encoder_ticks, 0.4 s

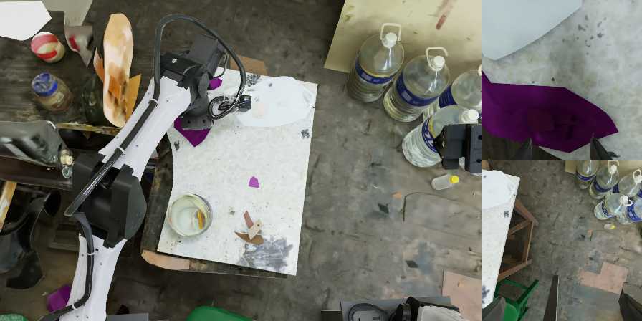R joints -13 77 99 -85 -5 -11, 273 -354 330, 48 -2 -88, -1 -100 1, 92. L joints -27 143 133 -70 -3 63, 472 83 70, 17 -2 -99, -99 -1 -17, 45. Camera 51 3 915, 34 -1 -94, -5 -100 -1
1905,2922,3175,1085,1994,1926,92,1742,3680,3556,1247,2015,2769,45

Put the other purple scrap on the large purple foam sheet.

1905,2922,3175,1085,1994,1926,92,1583,3633,3473,1196,2023,2683,45
